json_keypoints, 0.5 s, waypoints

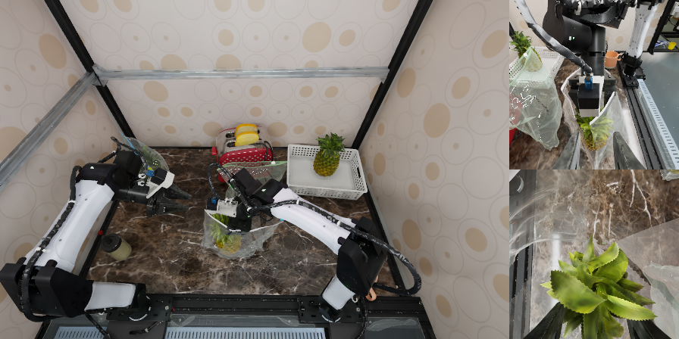R 220 18 187, 1 54 -84, 100 -5 -2, 60. L 217 132 323, -2 -93 -37, -100 3 -1, 32. Camera -121 -71 878, 64 1 -77, 1 -100 -1
{"right": {"points": [218.7, -46.1, 288.5, 180.0, 20.3, 188.1, 259.6, 16.3, 186.4]}, "left": {"points": [220.3, 243.9, 367.8, 191.2, 133.2, 323.3, 243.4, 131.7, 323.6]}}

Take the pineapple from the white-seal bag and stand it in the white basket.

{"right": {"points": [219.6, -45.3, 286.1, 173.0, 21.6, 186.1, 267.8, 16.9, 183.8]}, "left": {"points": [220.5, 244.5, 366.9, 190.8, 133.3, 323.9, 244.3, 131.8, 324.0]}}
